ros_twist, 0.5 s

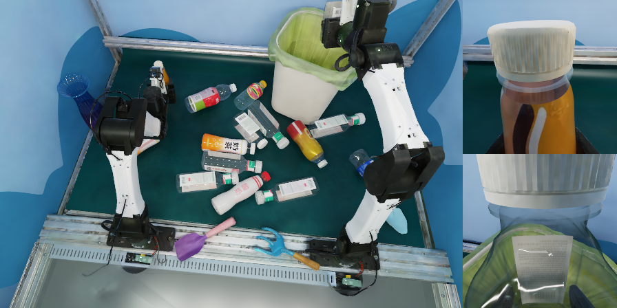R 546 -202 367, 91 17 -37, 19 -98 2, 48. L 551 331 81, 98 11 -15, 11 -99 0, 48. Camera -148 26 890, 46 3 -89, 8 -100 1

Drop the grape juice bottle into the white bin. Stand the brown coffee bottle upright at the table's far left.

right_twist: {linear: {x: 0.001, y: -0.001, z: 0.000}, angular: {x: 0.00, y: -0.01, z: 0.00}}
right_gripper: {position: 0.036}
left_twist: {linear: {x: 0.001, y: 0.000, z: -0.010}, angular: {x: -0.01, y: -0.01, z: 0.00}}
left_gripper: {position: 0.034}
